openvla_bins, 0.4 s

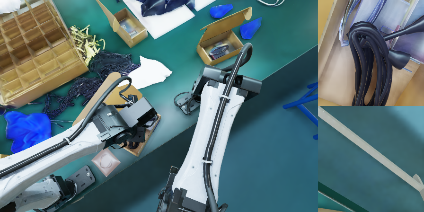R 41 242 490, 0 30 95, -34 90 -28, 85. L -93 93 612, 4 20 98, 100 7 -5, 56. Camera 703, -1 -31 -95

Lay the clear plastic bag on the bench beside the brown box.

128 128 128 128 128 128 234 131 126 116 129 128 128 157
